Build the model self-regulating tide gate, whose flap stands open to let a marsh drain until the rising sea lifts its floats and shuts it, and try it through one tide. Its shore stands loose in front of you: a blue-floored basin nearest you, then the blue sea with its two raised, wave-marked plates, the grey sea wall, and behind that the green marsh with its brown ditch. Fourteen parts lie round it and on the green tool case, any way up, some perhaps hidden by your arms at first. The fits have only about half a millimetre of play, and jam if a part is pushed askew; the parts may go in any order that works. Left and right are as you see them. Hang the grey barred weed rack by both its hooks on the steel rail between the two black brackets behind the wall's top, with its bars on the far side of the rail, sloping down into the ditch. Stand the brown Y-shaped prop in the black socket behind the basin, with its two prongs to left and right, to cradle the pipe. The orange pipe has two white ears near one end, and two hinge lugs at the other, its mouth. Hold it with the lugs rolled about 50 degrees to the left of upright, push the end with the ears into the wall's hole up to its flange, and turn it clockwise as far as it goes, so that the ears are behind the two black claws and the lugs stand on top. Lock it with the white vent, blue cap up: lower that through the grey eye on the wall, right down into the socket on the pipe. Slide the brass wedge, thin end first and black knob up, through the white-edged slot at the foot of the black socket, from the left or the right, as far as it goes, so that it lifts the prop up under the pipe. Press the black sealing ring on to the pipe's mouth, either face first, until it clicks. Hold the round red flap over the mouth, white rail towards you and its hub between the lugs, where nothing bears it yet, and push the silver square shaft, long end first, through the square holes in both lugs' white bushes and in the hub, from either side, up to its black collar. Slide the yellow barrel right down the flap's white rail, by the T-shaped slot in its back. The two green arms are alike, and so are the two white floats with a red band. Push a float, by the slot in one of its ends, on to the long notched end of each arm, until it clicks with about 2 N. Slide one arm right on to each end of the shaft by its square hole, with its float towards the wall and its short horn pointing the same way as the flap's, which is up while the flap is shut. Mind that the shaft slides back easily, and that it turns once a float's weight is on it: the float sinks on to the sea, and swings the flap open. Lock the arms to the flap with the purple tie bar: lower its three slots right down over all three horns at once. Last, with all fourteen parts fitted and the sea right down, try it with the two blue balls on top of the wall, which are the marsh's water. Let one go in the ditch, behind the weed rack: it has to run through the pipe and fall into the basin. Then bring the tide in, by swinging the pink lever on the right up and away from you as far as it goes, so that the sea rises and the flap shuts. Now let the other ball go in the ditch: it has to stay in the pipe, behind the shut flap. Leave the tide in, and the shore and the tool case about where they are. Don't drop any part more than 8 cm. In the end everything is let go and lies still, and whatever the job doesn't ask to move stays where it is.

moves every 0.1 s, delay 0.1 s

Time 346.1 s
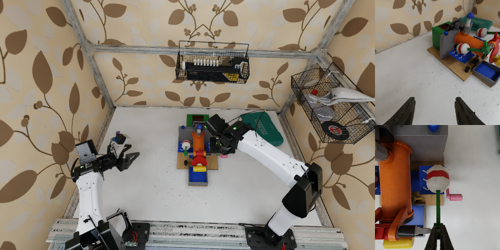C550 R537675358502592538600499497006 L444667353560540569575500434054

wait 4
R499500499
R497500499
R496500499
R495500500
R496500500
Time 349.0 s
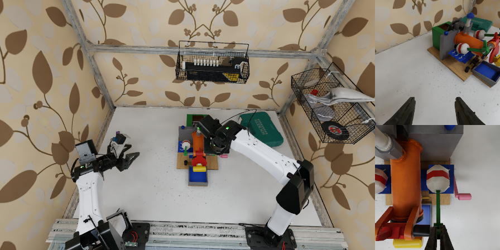C550 R532675358502592538600498497006 L444667353560540569575500434054

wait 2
R497500500
R496500500
R496500500
R497500500
R498500501
R498500501
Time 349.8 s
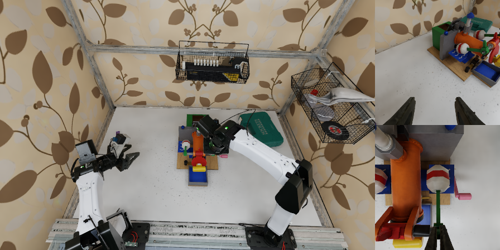C550 R531675357503592538600498497005 L444667353560540569575500434054

R497500500
R498500501
R498500501
R498500501
R498500501
R498500500
R498500500
R498500500
R498500500
R498500500500500501514 L491500505499496501500
R499500500500500501514 L482500511498491502500
R500500499500500500513 L464507524497483504500
R503500497 L451514535496477505500
R505497494498500498500 L443527544495472505500
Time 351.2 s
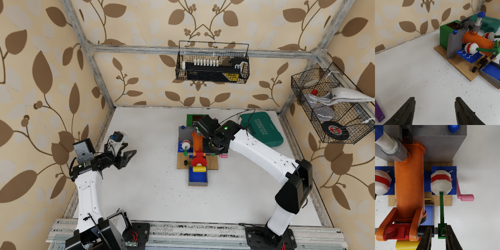C550 R530675358502592539600499497019 L438667357553543573581502441054

R507493492498501497500 L441534548496470505500
R507486489497500497500 L440541548498467504500
R507483485497499497500 L441547546499465503500
R511481485495495499500 L442548542503463502500
R517483486492492501500 L443544540506462502500
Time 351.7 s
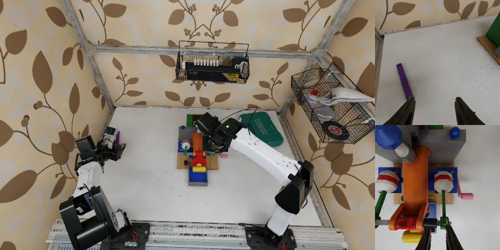C550 R529670357500592540600501498020 L418684373522552582596501474054

R528484490491487505500 L450541533508464501500
R536483493492483509500 L456536528509467500500
R544484493496477515500 L468528523509474500500
R543490490499471518500 L477523520508480500500
R544493487508465522500 L486514516507487501500
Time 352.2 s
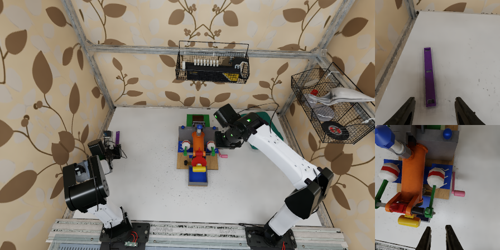C550 R540664356484593532598513511020 L404705383491553584599500510054

R542491487517461525500 L492510512505492501500
R541490483529461524500 L495504508504495501500
R536485482539462523500 L497500505504497501500
R531487481545466517500 L499499504503498501500
R529488483549471512500 L500500503
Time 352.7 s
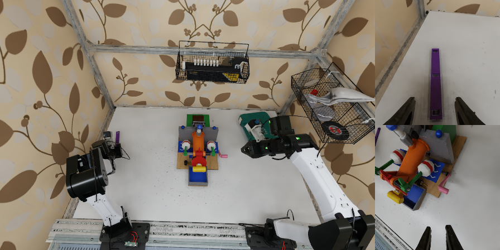C550 R565665351450576542584530545020 L401709386484550585598500518054

R527492487546478506500 L501502502
R526495490543484502500 L501502502
R528497496534492500500 L501503501
R532502499526498499500 L500502500
R527502501517501500500
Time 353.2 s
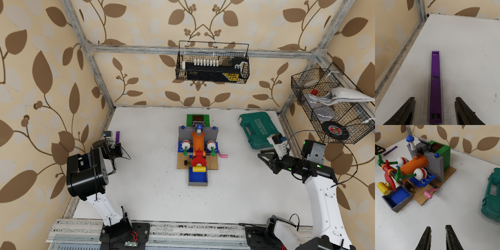C550 R581666348442549565577508563020 L401708387483549586598500519054

R522504501510501500500
R509503499506499501500 L501502499
R502503497503498502500 L501502499
R497502495502498502500 L501502498
R497503495501498503500 L501502498
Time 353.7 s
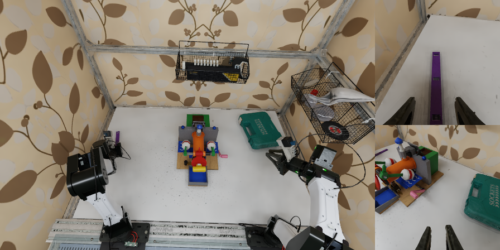C550 R589667349445543572579499561020 L401708387483548586598501519054

R497503495501498503500 L501502498
R497504494500498503500 L501502498
R497503495 L501502499
R498501496
R498501497
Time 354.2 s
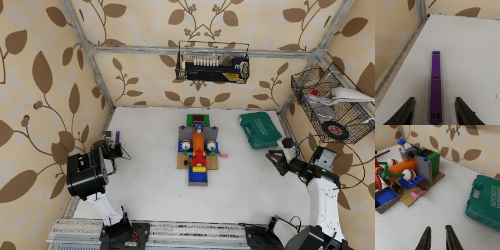C550 R589667349444541572578500562020 L401709387483548586598500519054

R498501497
R499501498
hold
hold
hold
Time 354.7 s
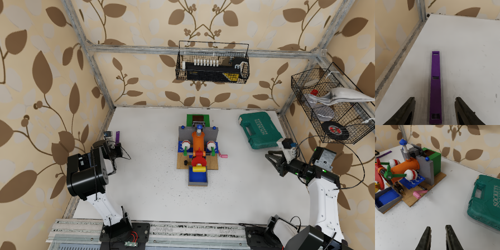C550 R588668348443541571578501562020 L401709387483549586598500519054

hold
hold
L499503503501500500500
L497504507502499500500
L496512513
L494515519502499501500
